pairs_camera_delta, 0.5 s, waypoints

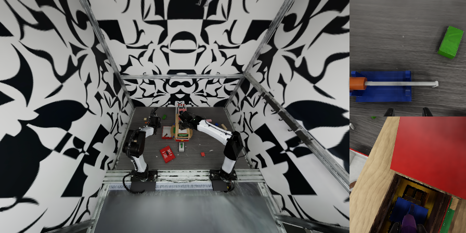R 69 74 863, -21 13 97, 92 -30 24, 14. L -189 66 1005, -7 -16 98, 100 -8 6, 26. Camera 904, 1 -62 -78

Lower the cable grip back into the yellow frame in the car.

R: position x=+0 y=-8 z=+5 rotation rx=+0.1 ry=+0.1 rz=+0.0 grip=-14 | L: position x=+0 y=+0 z=+0
